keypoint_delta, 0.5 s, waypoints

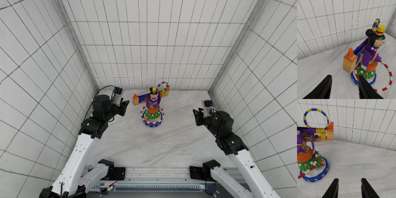R 290 582 407, -23 32 92, 97 -1 24, 33. L -133 526 434, 39 35 85, 90 3 -43, 37. Camera 893, 0 76 65, 100 0 0

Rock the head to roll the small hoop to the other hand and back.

R499489500487491497495493503 L482530479476486525460487510
